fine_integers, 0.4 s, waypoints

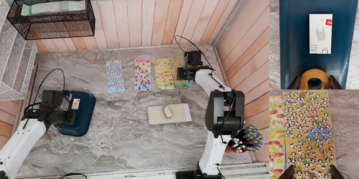R 528 -334 39, 48 -2 -87, -5 -100 0, 55. L 311 270 90, 31 -4 -95, -14 -99 0, 45. Camera 55 -32 861, 43 -2 -90, -7 -100 -1
52804,-33376,3897,30302,-841,7847,5510,31102,27022,8959,30773,-2115,4870,4472

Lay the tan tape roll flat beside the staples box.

52344,-33292,681,30335,-838,7693,5620,31004,27082,7984,30727,-2246,4961,6794
